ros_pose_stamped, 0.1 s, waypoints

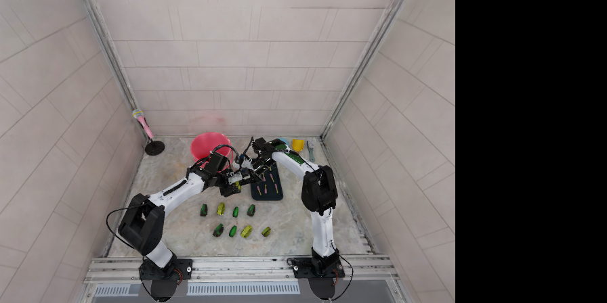R 314 -4 149, -36 72 -59, -92 -14 38, 5. L 303 16 146, 22 -64 -74, 97 19 12, 60. Camera -127 66 892, 65 -1 -76, -1 -100 0
right_pose: {position: {x: 0.3138, y: -0.0045, z: 0.1489}, orientation: {x: -0.622, y: 0.640, z: 0.429, w: 0.138}}
right_gripper: {position: 0.0054}
left_pose: {position: {x: 0.3029, y: 0.0165, z: 0.1457}, orientation: {x: 0.608, y: 0.706, z: -0.183, w: 0.314}}
left_gripper: {position: 0.0602}

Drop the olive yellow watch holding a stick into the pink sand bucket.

right_pose: {position: {x: 0.3147, y: -0.0055, z: 0.1486}, orientation: {x: -0.620, y: 0.645, z: 0.426, w: 0.137}}
right_gripper: {position: 0.0270}
left_pose: {position: {x: 0.3030, y: 0.0163, z: 0.1458}, orientation: {x: 0.607, y: 0.706, z: -0.183, w: 0.317}}
left_gripper: {position: 0.0496}
